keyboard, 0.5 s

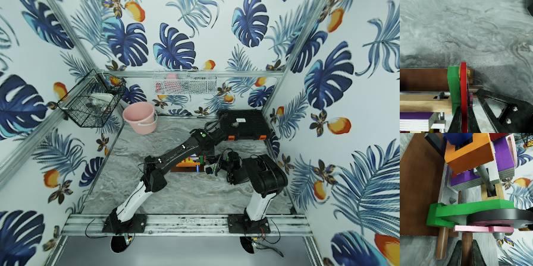R 58 752 401, -77 32 55, -1 -87 49, 12. L 26 677 406, -3 92 38, 100 2 1, 8. Camera 808, 0 78 63, 100 0 0

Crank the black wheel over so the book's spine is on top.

R> x12 L> a1 f2 w2 x8
